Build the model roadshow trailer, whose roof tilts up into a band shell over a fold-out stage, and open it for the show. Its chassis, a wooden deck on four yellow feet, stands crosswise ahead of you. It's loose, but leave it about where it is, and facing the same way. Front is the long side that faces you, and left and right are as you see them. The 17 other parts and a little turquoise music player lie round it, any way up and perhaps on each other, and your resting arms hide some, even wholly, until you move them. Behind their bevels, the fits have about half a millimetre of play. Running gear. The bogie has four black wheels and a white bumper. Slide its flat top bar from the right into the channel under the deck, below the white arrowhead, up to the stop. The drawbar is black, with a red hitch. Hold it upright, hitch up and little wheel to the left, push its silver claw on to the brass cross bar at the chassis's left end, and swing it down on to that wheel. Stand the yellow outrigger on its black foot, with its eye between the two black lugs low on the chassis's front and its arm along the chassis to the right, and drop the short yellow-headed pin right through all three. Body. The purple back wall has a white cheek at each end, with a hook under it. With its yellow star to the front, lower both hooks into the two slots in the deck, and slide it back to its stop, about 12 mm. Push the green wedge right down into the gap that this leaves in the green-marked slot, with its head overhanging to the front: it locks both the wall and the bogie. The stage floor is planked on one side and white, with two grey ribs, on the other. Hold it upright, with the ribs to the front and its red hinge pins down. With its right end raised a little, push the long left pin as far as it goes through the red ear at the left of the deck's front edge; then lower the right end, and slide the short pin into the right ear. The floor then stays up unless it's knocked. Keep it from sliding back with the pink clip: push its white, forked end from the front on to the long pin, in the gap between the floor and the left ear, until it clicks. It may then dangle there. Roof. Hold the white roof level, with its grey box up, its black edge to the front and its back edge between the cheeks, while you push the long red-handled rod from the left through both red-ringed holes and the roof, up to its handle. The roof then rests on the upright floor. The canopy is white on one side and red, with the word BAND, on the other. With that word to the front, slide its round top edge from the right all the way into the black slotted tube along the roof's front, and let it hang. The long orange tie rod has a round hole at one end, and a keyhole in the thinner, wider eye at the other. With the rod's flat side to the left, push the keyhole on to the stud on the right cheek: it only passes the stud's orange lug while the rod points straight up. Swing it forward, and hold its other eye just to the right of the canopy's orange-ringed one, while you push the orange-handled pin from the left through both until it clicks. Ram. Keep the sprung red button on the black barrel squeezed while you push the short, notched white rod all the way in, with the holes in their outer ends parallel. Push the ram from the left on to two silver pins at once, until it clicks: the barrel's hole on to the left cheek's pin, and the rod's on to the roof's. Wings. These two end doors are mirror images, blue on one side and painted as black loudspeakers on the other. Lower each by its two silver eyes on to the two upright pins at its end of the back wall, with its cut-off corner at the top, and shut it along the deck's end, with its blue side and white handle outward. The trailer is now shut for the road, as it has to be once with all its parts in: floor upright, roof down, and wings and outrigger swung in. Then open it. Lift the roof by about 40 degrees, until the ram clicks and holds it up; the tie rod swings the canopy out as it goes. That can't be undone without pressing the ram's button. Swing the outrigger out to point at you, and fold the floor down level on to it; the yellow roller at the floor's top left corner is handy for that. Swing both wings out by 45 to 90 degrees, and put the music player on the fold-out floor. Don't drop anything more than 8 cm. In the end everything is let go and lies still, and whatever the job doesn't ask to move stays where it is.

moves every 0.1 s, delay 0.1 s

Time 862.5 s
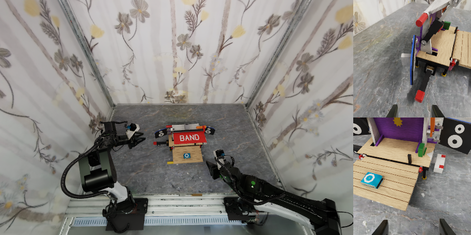C551 R549691329461550577591505542052 L451689365582538543546500411035

R497502485499479493500
R488501486499484496500
R490495492501490500500
R493491497503494502500
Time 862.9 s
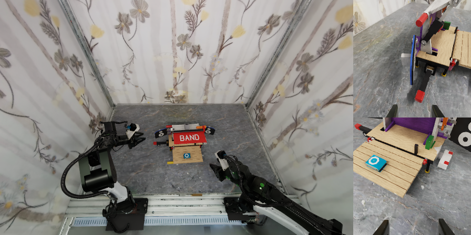C551 R552693325453557568582500557051 L451689365582538543546500411035

R494489499504496503500
R495488500504497503500
R495488501504498503500
R495487501504499504500
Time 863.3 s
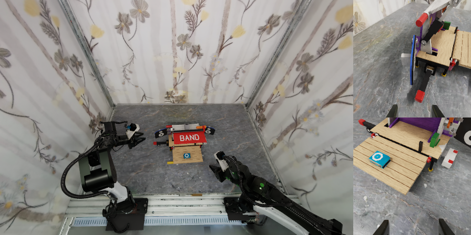C551 R551694325453557567581499558051 L451689365582538543546500411035

R495487501504499504500
R496487502504499504500
R497487502504499504500
R497487502504499504500
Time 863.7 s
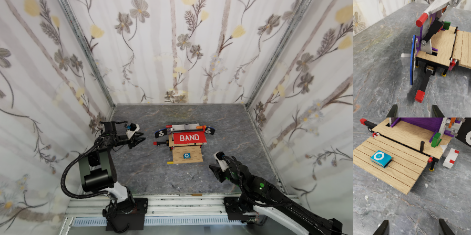C551 R551694325452558566581499559051 L451689365582538543546500411035

R496487502504499504500
R496487502504499504500
R496486502504499504500
R496486502504499504500
R496487502504499504500
R496486502504499504500
R496486502504499504500
R496486502504499504500
R496486502504499504500
R496486502504499504500
R496486502504499504500
R496487502504500504500
R497488503503500504500
R497490503502500503500
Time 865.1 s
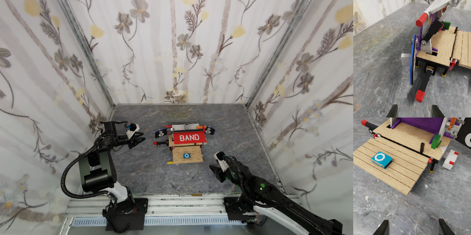C551 R551693325451556567580499560051 L451689365582538543546500411035

R497491503502500503500
R497491502502500503500
R497491503502500503500
R498491503502500503500
R498491503502501503500
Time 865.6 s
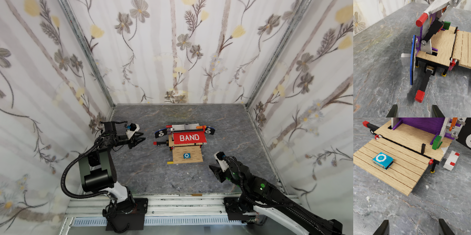C551 R551693324451556567580499560051 L451689365582538543546500411035

R498491502502501502500
R497491502502501502500
R498491503502501503500
R499491503502501503500
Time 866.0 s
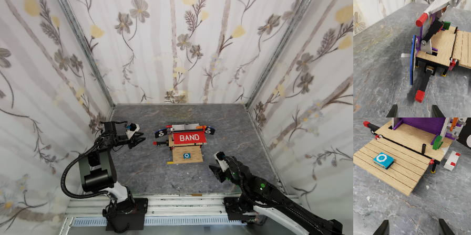C551 R550693324450556566580499560051 L451689365582538543546500411035

R499491504502501503500
R498491503502501503500
R498491503502501502500
R498491503502501502500
R498491503502501502500
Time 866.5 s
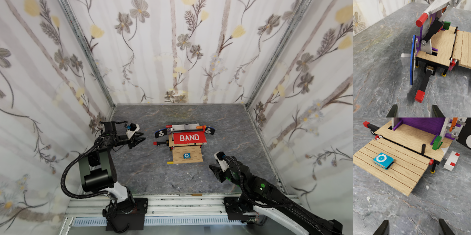C551 R550693324450556567580499560051 L451689365582538543546500411035

R498492503502501502500
R498492503502501502500
R498491503502501502500
R498492503502501502500
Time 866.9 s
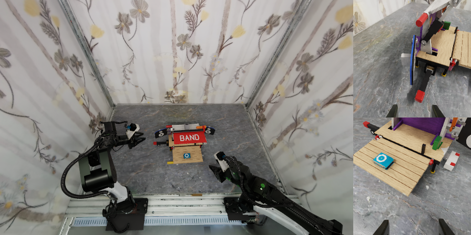C551 R550693324450556567580499560051 L451689365582538543546500411035

R498491503502501502500
R498492503502501502500
R498492503502501502500
R498492503502501502500
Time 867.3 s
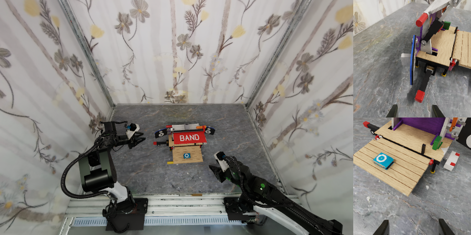C551 R550693324450556567580499560051 L451689365582538543546500411035

R498491503502501502500
R498491503502501503500
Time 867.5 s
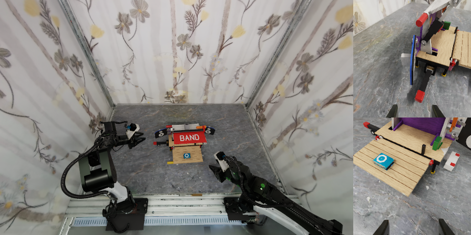C551 R550693324450556567580499560051 L451689365582538543546500411035

done
